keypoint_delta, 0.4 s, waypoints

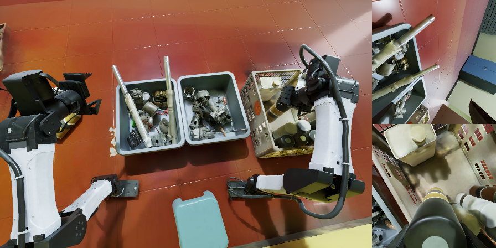R 418 556 318, 21 91 35, 91 -5 -41, 56. L -303 462 309, 16 56 81, -5 -82 57, 87. Camera 818, 2 93 37, 100 -2 0

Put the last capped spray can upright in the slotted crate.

R495523485526502477451509510 L495514511491514500488513484
